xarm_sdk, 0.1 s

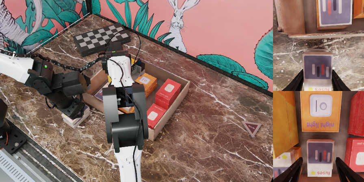R 377 18 55, 29 0 -96, 4 -100 1, 75. L 209 137 49, 31 1 -95, -1 -100 -1, 57. Camera -98 -377 813, 52 39 -76, 60 -80 0
right.set_servo_cartesian([376.6, 17.7, 54.7, 179.3, -16.8, 2.6])
right.set_gripper_position(668)
left.set_servo_cartesian([209.2, 136.6, 49.3, -179.4, -18.0, -0.9])
left.set_gripper_position(507)

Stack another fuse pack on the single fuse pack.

right.set_servo_cartesian([376.9, 16.5, 47.7, 179.5, -16.9, 1.6])
right.set_gripper_position(669)
left.set_servo_cartesian([211.6, 136.8, 38.2, -179.6, -17.1, -0.8])
left.set_gripper_position(447)
